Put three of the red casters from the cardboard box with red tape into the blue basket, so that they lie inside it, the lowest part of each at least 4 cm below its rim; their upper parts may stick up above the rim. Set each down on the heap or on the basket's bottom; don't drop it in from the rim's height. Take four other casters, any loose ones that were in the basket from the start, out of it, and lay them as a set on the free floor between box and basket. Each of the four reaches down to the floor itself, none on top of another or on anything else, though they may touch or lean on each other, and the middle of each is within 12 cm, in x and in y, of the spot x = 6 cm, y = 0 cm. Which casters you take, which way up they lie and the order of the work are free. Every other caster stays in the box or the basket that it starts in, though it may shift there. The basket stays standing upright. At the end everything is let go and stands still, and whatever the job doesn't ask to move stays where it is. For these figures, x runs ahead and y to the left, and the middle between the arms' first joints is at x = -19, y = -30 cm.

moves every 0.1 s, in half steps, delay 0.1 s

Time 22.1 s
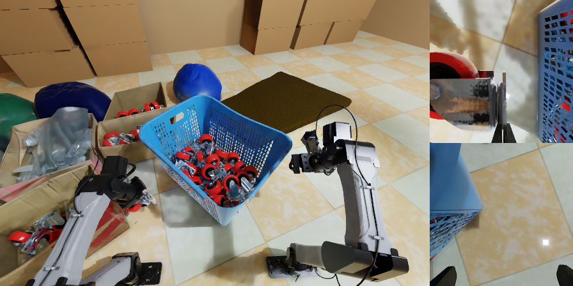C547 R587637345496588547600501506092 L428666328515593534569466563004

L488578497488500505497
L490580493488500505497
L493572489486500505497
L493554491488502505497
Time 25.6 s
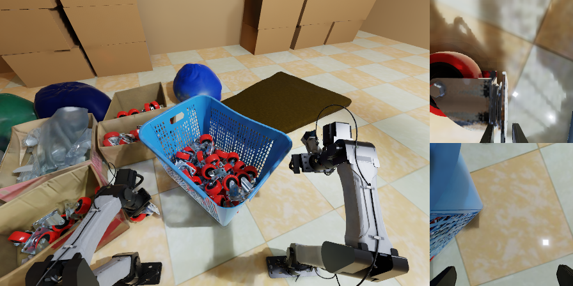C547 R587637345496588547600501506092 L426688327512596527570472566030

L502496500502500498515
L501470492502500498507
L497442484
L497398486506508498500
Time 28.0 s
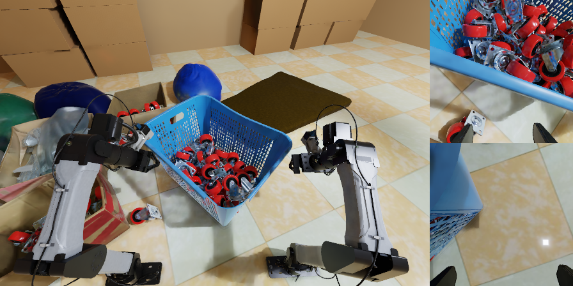C547 R587637345496588547600501506092 L446624340541581542588476459056

L581468512517556491500
L583482516515556491500
L585492518513558491500
L587504522511558491500
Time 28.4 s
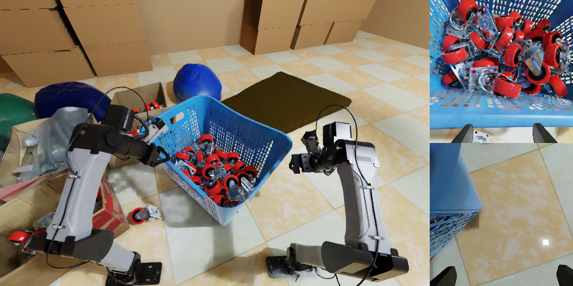C547 R587637345496588547600501506092 L457621345552577537574481436056

L588512526509558491500
L567504513507544490500
L565508511507542488500
L569508513507544488500
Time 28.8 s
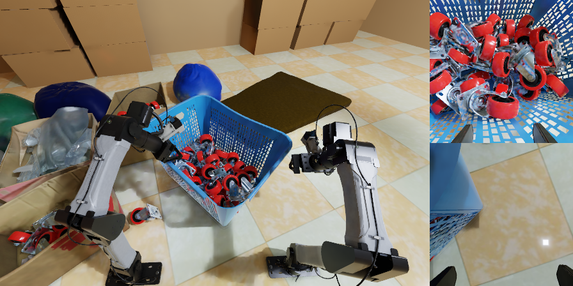C547 R587637345496588547600501506092 L467626352559577525558482420056

L566506509505540488500
L569520511503542488500
L572526509501542488500
L570522505503540488500
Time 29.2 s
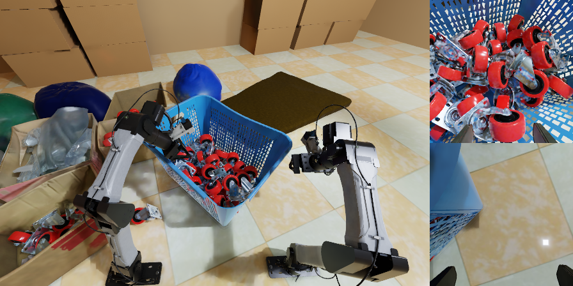C547 R587637345496588547600501506092 L475631357563576517542484411056

L572530503501540486500
L574532503501540486500
L574528505503540484500
L558514498501530486500
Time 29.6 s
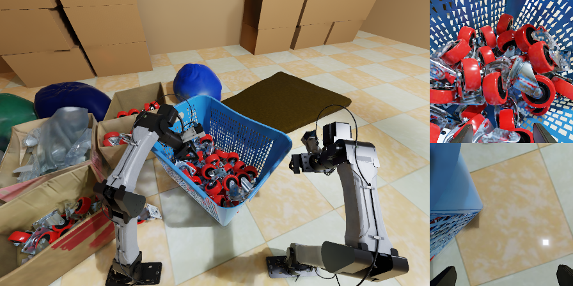C547 R587637345496588547600501506092 L484639361565575506526485405056

L549510491501526486500
L545504487501524486500
L547504489501524484500
L545508491499520486500
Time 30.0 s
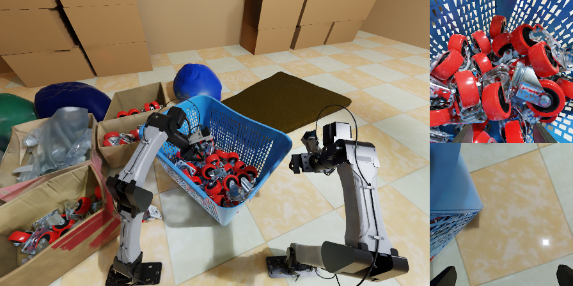C547 R587637345496588547600501506092 L489644363567575500514487402056

L541506491497518486500
L537498491499516486500
L535496488499514486500
L533496488497514488500
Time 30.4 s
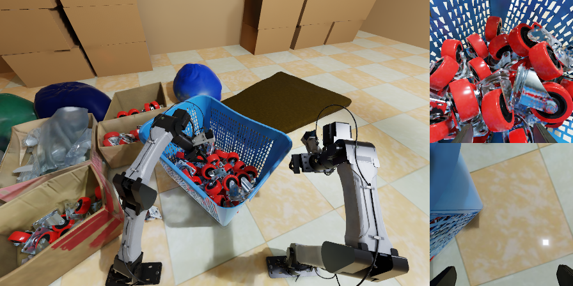C547 R587637345496588547600501506092 L493647364567574496508487401056

L535496488497514488500
L533502486495512488500
L527498484493510489500
L523492482493508489500
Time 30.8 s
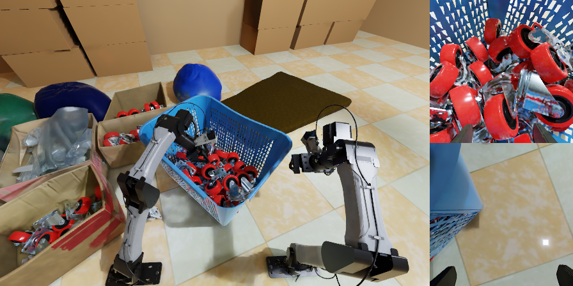C547 R587637345496588547600501506092 L495649365568573495504489401056

L521492481493508489500
L521490481493506489500
L521490481493506489500
L519490481493506489500
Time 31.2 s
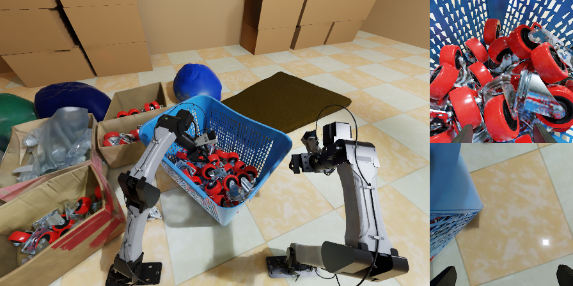C547 R587637345496588547600501506092 L495649365568573494504489401056

L519490481493506489500
L519490481493506489500
L519490481493506489500
L519490481493506489500
L517492483493506491500
L511494487494504494500
L504498494
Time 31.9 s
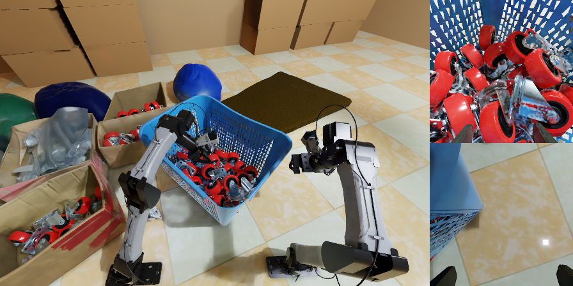C547 R587637345496588547600501506092 L497648363570571491501487401056

hold
hold
hold
L521522489494506500484
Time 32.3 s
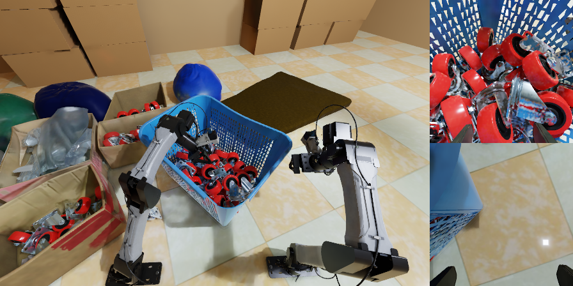C547 R587637345496588547600501506092 L498647362571570491500486401056

L539544481490514501484
L539546481490514501492
L541548483492512501500
L535544488494508502500
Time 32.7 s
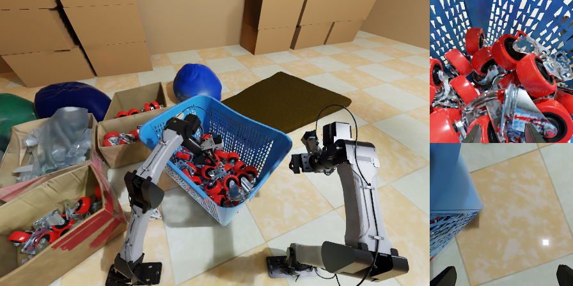C547 R587637345496588547600501506092 L503653360570570484494483402041

L533540488496506502500
L529534488496504502500
L523530490
L517520493
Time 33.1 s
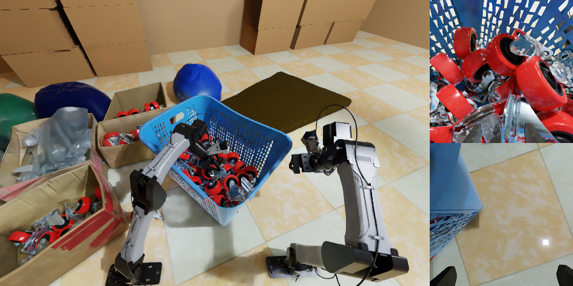C547 R587637345496588547600501506092 L509659358569570480490482402041

L513512493
L511504493
L511498493
L511494493
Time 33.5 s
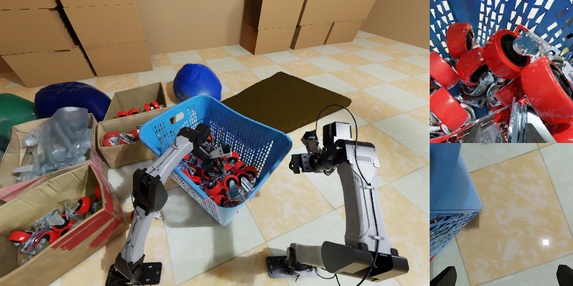C547 R587637345496588547600501506092 L511664358569569478489480403041

L511498489
L509498489
L505498488
L505498488
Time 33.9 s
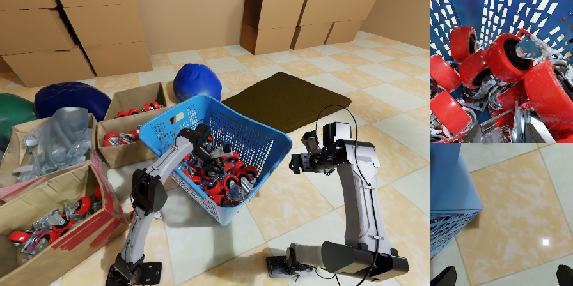C547 R587637345496588547600501506092 L512664358570568479490480402041

L505498488
L505498488
L505498488
L505498488
L505498488
L505498488
L501500492
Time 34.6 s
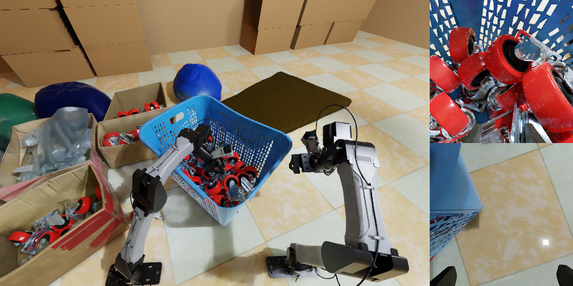C547 R587637345496588547600501506092 L513664357570569479490480402041

L496502500
L492504505
L490502505
L490502505
L490502505500496502460
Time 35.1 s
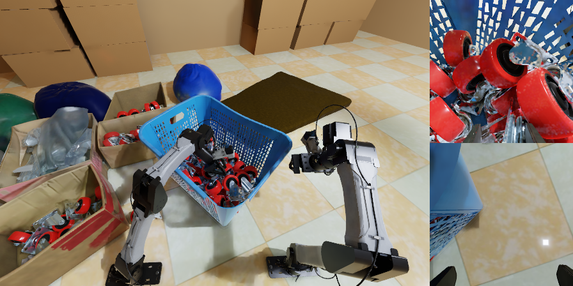C547 R587637345496588547600501506092 L514663356569569479489480403041

L490502505500496502460
L487502511502496502484
L491506511
L493506512
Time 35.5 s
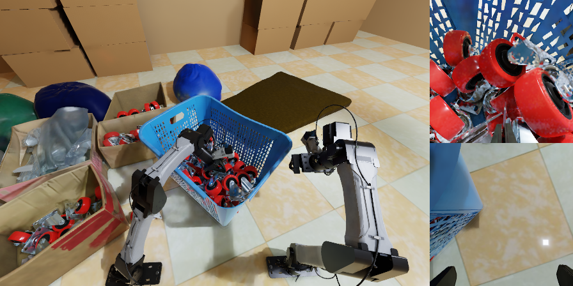C547 R587637345496588547600501506092 L514663355570569479490480403004

L493506512
L493506512
L493506512
L493490510502498500496
L495472508502498496496
L496448504505498490496
L500424502507498484496
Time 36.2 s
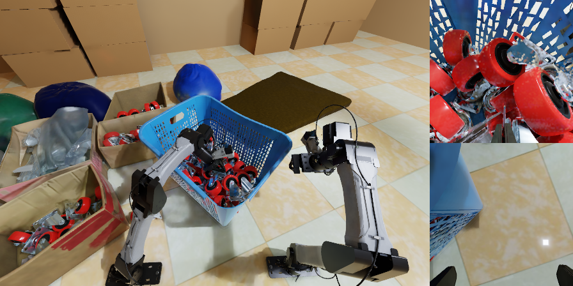C547 R587637345496588547600501506092 L513662355569569479490480402004

L498390498512498477496
L498358496516500471497
L498330494518500465497
L503344492517502463497
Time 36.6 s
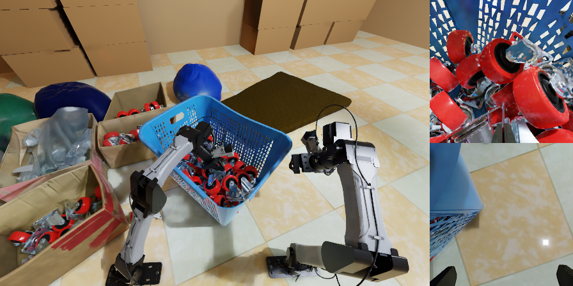C547 R587637345496588547600501506092 L512657356568572483491485401004

L507352482509504461497
L505396480502504470497
L505422490502502474497
L504456494497502482497
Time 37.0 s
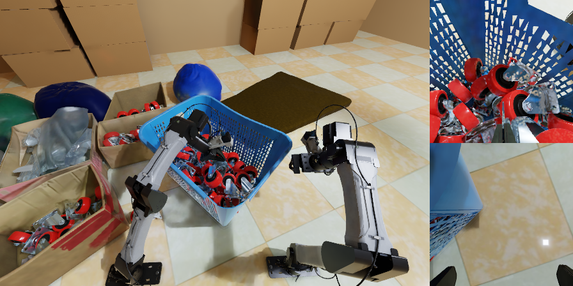C547 R587637345496588547600501506092 L512640355575565488489494401004

L502462496497502484497
L502462498497502484497
L500462498497502484497
L500464498497500484497
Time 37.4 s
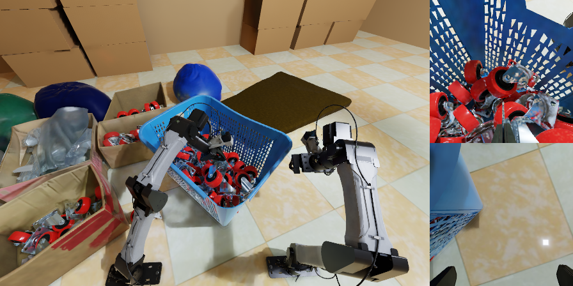C547 R587637345496588547600501506092 L512640355575565488489494401004

L500464498497500484497
L498464496497500486497
L497454492499500484497
L497454492499500484497
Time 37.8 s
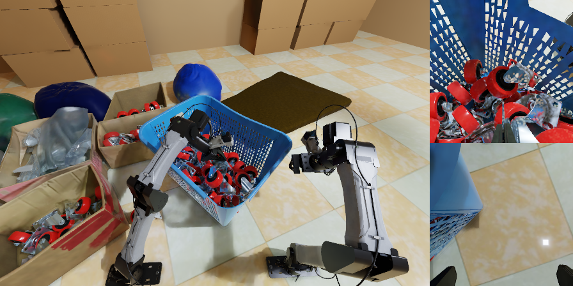C547 R587637345496588547600501506092 L513641355575565487489493401004

L497454492499500484497
L497446492501500484497
L497444492501500484497
L497442492503500484497
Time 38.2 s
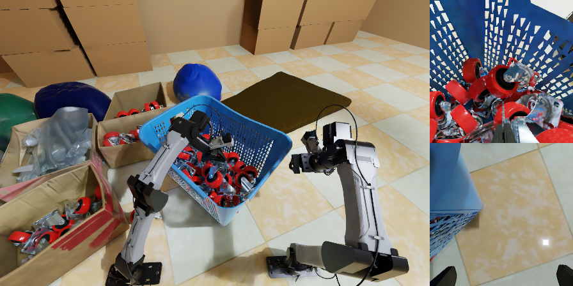C547 R587637345496588547600501506092 L513642355575565486489492401004

L498450494501500484497
L498460496499500486497
L496462496499500486497
L496462496499500486497
L493430483505498480497
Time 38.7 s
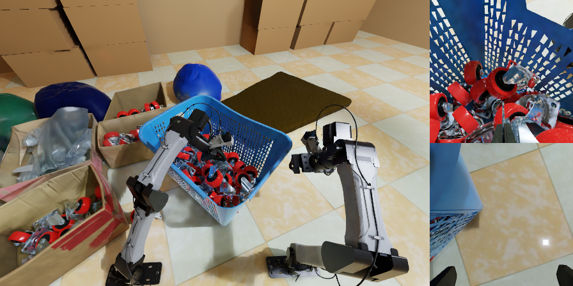C547 R587637345496588547600501506092 L513640355575565487489493401004

L490396471514494477497
L481348451522490471497
L479348450522492473497
L476332442524490472497
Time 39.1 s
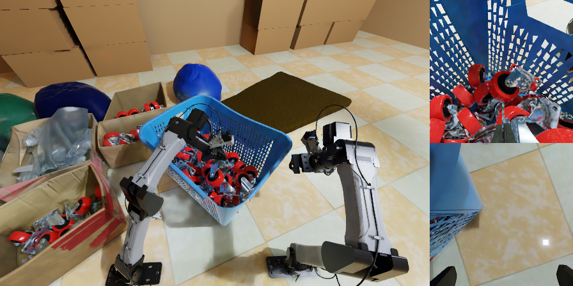C547 R587637345496588547600501506092 L513635353578562493491500400004

L474338444526488472497
L472338446528484472497
L460332435528482474497
L465368449521486479497
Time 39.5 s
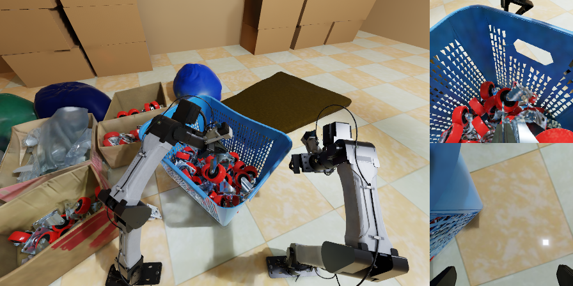C547 R587637345496588547600501506092 L511615346583555505497514401004

L462366447524486478497
L444372436527484482497
L428364415533484484497
L435380425529488484497
